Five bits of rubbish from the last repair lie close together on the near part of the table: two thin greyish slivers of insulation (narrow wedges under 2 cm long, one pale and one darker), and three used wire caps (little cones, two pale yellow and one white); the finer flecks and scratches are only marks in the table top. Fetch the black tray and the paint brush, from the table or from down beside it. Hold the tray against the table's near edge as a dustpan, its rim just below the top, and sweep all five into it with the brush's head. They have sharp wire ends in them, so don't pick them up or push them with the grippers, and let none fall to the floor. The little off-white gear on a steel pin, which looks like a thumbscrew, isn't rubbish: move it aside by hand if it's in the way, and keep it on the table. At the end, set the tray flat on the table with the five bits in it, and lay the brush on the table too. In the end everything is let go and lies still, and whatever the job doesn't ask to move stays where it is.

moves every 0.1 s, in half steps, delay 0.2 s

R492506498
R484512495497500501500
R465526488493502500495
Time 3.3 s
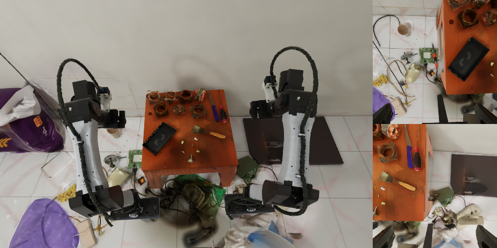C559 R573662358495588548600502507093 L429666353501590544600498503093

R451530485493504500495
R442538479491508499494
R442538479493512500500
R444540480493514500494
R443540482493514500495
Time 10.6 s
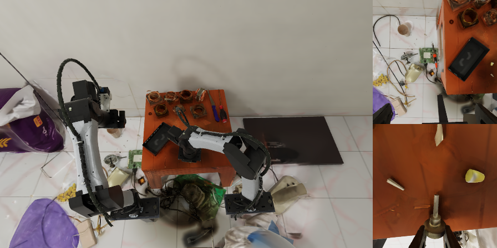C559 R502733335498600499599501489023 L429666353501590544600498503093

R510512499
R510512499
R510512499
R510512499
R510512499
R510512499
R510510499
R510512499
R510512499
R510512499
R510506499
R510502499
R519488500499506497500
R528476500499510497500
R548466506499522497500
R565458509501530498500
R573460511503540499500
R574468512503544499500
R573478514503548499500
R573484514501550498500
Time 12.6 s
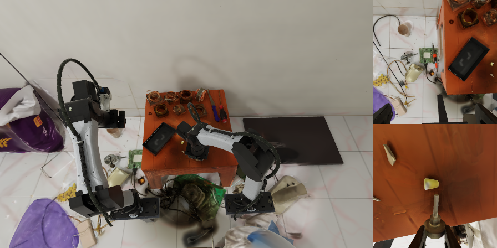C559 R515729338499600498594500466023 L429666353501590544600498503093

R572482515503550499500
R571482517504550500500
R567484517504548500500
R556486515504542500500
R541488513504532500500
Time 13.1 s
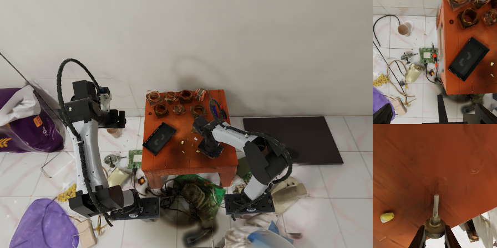C559 R528729342499600497579499439023 L429666353501590544600498503093

R531494511504524500500
R524498510506518501500
R520498510506514501500
R514496511506510501500
R509496512506508501500
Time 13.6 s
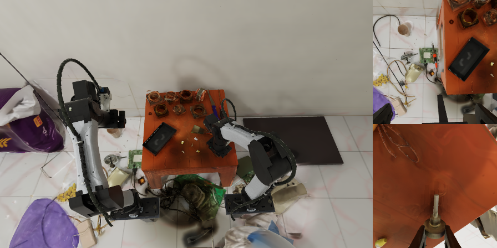C559 R536732343500600496566498425023 L429666353501590544600498503093

R505498510506506501500
R506504506506504501500
R504500505
R505504503
R505506503
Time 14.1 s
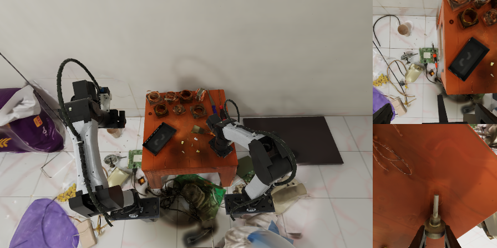C559 R537732344498600498564500423023 L429666353501590544600498503093

R505506503
R505506503
R505506503
R505506503
R505506503
R505506503
R505506503
R505506503
R505506503
R505506503
R505506503
R505506503
R505506503
R505506503502500497524
R505506503502500497524
R505502503502500497515
R504496505
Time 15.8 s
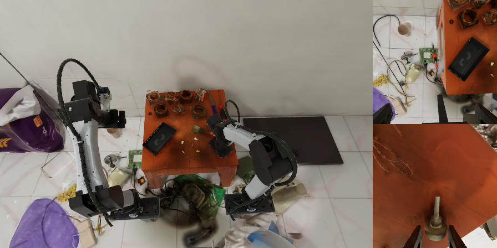C559 R537734344498600499564500423045 L429666353501590544600498503093

R503494502
R502494501
R502482501 L504506500502496501500
R500468500 L510514499502492501500
R497440510500508500500 L520532498505480503492
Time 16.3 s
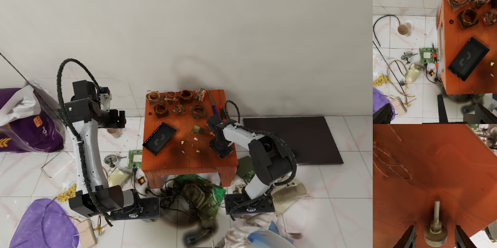C559 R537734345499600499564500423046 L429666353501590544600498503093

R494414522502514504500 L528538496511472504492
R490402536502526504500 L534542497516462508489
R493406538501534503500 L530542504521454508493
R493428538496542502500 L527546509521448508490
R494450536492546502500 L522548511524442507493
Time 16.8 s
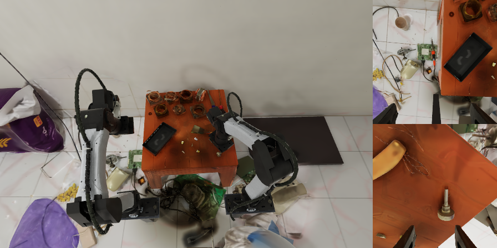C559 R536721352498600503556504417046 L438677350495590543599500512079

R493476538487550502507 L521546512524440507490
R490486540489550503507 L521544512525440508493
R487488546491550507508 L519542511526440507490
R485488549493550508505 L518544509525440508493
R482488552493552508507 L519548507524442507490
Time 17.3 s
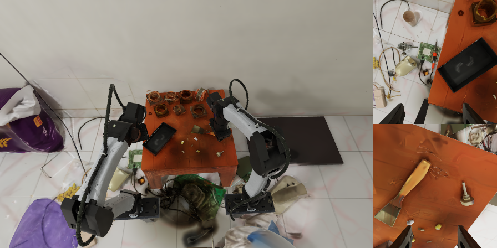C559 R535715363498600502529502404054 L447690350479587545593504537063

R481490551494552506505 L519550507523442509494
R482490545494548506506 L519548504524444507491
R486492536494542506500 L512542503521448508494
R489492526494534506500 L506530501519456507500
R490494513494524506500 L502522501519464507494
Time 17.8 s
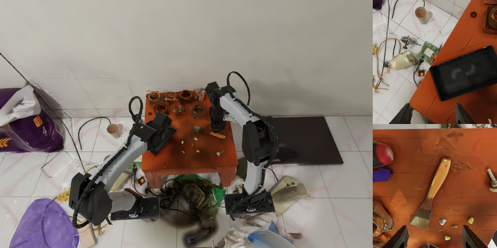C559 R532713375497600503499503400064 L455702350463582543579504561048

R491496507492516505500 L499518497516470508494
R492496502493512503500 L499516495512476507500
R492498502495508504500 L496514495509478508500
R493498500495506504500 L494512494507482509500
R494498499495504504500 L491508495507486509500
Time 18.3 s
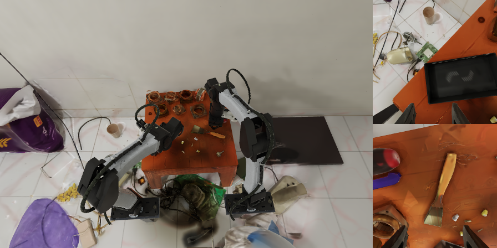C559 R532713378496600503488502401064 L459707350456579542568499573042

R494498499495504504500 L491506495505488510500
R492498498 L491506495505488510500
R492498498 L494508494503488511500
R492498498 L491502495503492511500
R494498499 L489496496504494509500
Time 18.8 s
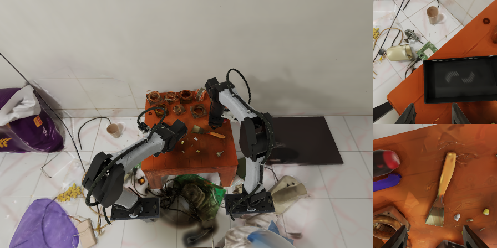C559 R532713379496600502485502401064 L460710350452578541563498578042

R495498497 L486490496504496509500
L486490496502498508500
L486490496501500510500
L486490496501500510500
L487490495499500509500
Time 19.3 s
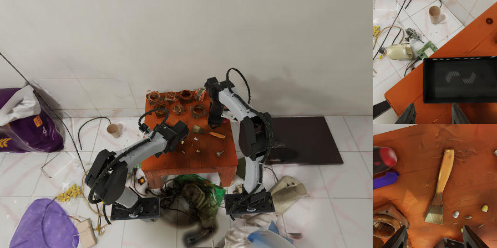C559 R531712378494600500485500401064 L460711350451577541561497579042

L490494494499500506500
L493496496
L498496499
hold
hold
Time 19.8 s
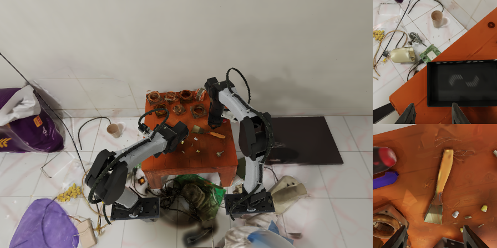C559 R531712378494600500485500401064 L458710350448575540561500579042

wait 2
R502510501 L502506501
R502520501 L500516500
R502544501 L496536500
R503570499 L492558498
R505586499 L488572497500498500494
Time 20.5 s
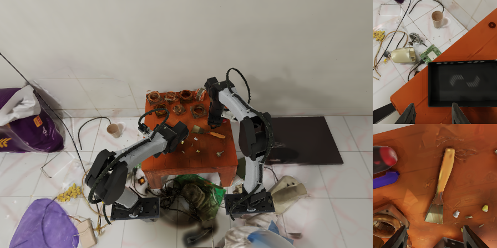C559 R531715378494600501485500401064 L458712349448575540561500579042

R504584505 L490572501501498498494
R503564511 L494560506
R502552513506500501500 L493552508
R503544511506500501500 L491546511
R504542505 L488544509
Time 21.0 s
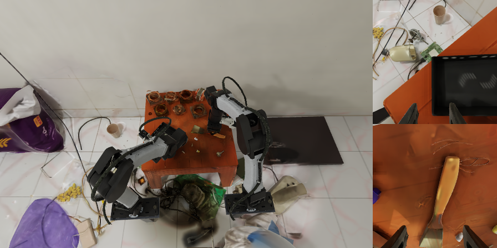C559 R531727378495600499485498401064 L457721348448575540561500579037

R504536500 L489538507
R504530500 L489532507
R504526500 L489530507
R505528499 L485530505
R508528495 L485530505
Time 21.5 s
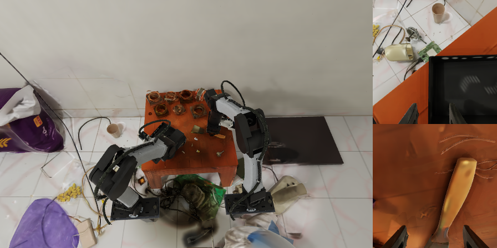C559 R531732379494600501485500401064 L456726349449575541560498580037

R509528493 L485528505
R508526495 L485528505
R508520495 L487524502
R506516494 L491520499
R507514492 L492518498
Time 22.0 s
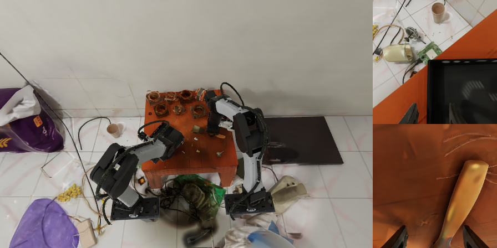C559 R531735379494600501485501401064 L454729351449575541560497580037

R507512492 L492516498
R507512492 L490516497
R508512491 L491516495
R507510492 L491514495
R507510492 L497508498
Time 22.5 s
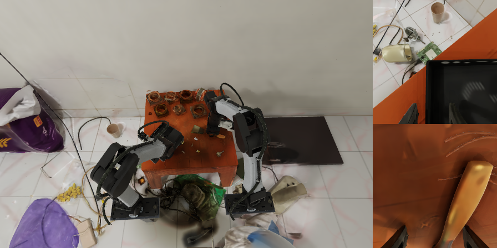C559 R531735379494600502485501401064 L454730351448575541561498580037

R507510492
R507510492
R507510492
R507510492
R507510492
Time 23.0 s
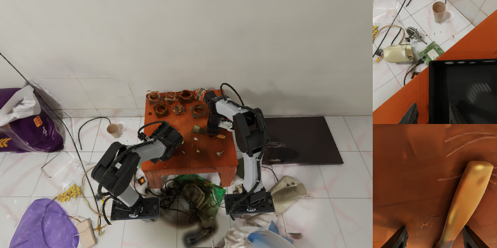C559 R531735379494600502485501401064 L453731351448575540561499579037

R507510492
R507510492
R507510492
R507510492497500498460 L501502498500500500463
R507510492497500498460 L501500498500500500463
R505510491497500498460 L501500498500500500486
R505510491497500498475 L499502497
R505510491497500498478
R505510491497500498478
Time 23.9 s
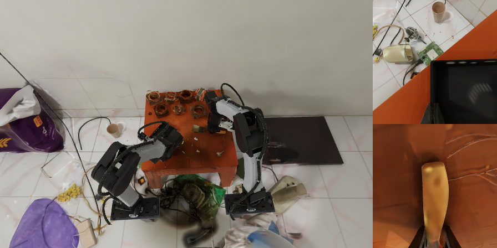C559 R531735380493600502484501401023 L453731351448575541561499579003

R505510491497500498478
R505510491
R505510491
R505510491
R505510491
R505510491
R505510491
R505510491
R505510491
R505510491
R505510491
R505510491
R505510491
R505510491
R504498493497498498490 L499490497
R505484496498496496490 L500478496500502500497
R503464502499486495490 L504462489500510500497
R503444511498478492490 L510448483500514500497
R498428527499466490490 L521444473501526498497
R495424539503456488490 L533450468502532497497
R494440536502448485490 L542460469509534493497
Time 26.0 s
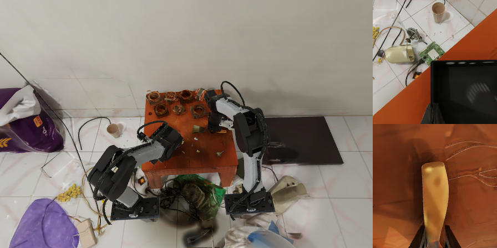C559 R531731381496600501491500400023 L454727347450576541566502576003

R498454527498444480490 L548468471512536491497
R494464525498444480490 L551476470512536491497
R489464526501442479490 L554478469512538488497
R485464526504442481490 L560476471514538485497
R482464526507440481490 L561478469514540485498
